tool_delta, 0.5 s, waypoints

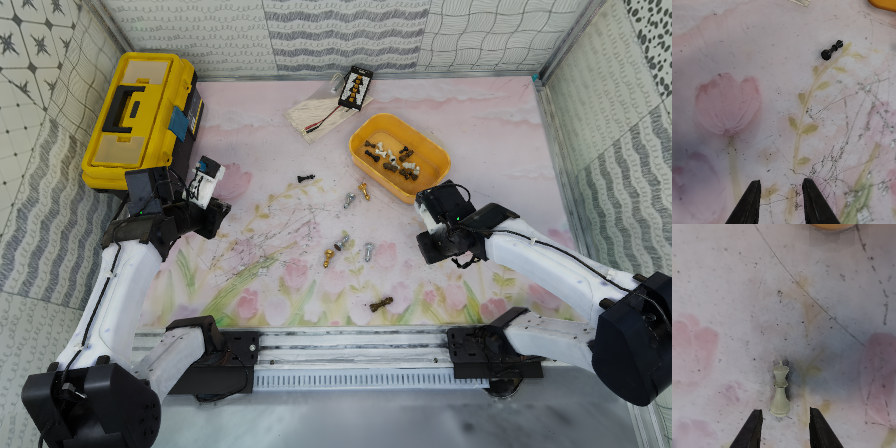R 203 785 248, -9 98 18, 93 2 36, 30. L -260 705 316, 28 78 56, 89 1 -46, 27. Camera 838, -1 93 36, 100 2 0

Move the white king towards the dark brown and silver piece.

R495502504498498500501 L485503492496501502501
